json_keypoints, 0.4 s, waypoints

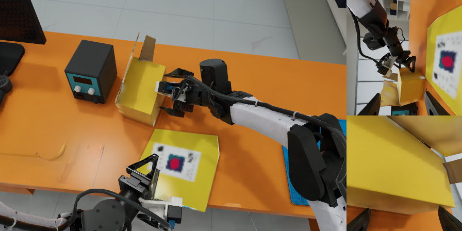R 527 -1 72, 43 78 -46, 81 -10 58, 92. L 260 14 118, 87 -47 -10, -14 -4 -99, 59. Camera 1 1 705, 57 -4 -82, 4 -100 7
{"right": {"points": [475.9, -94.0, 126.9, 481.8, 4.9, 39.2, 572.2, -6.1, 104.0]}, "left": {"points": [154.9, 70.9, 130.9, 254.3, 12.3, 79.4, 265.4, 15.8, 157.6]}}

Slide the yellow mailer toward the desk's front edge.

{"right": {"points": [473.7, -102.2, 132.1, 475.0, -6.5, 41.7, 567.7, -17.0, 96.9]}, "left": {"points": [101.9, 34.4, 117.4, 210.3, -7.8, 67.9, 218.0, -6.1, 146.9]}}
